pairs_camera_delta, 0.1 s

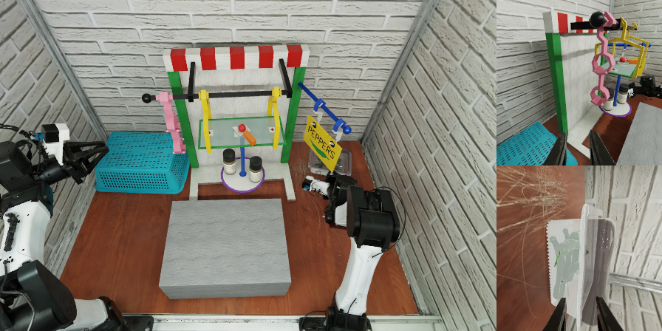R 315 37 1046, 10 -54 84, 4 -84 -54, 28. L -379 -44 706, 77 -49 42, 64 60 -48, 20. Camera 903, 1 -62 -78

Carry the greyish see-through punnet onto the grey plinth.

R: position x=-1 y=-2 z=+9 rotation rx=-1.4 ry=-0.7 rz=+0.0 grip=-5
